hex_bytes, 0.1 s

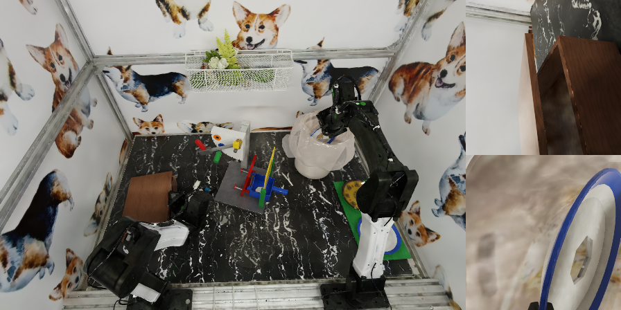R 338 650 673, -3 81 58, 42 54 -73, 4. L -230 785 451, -59 31 75, 34 93 -12, 28. Camera 894, -1 77 63, 100 1 0

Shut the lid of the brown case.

800800800800800800FFF80181F7FE8157FB823B3B
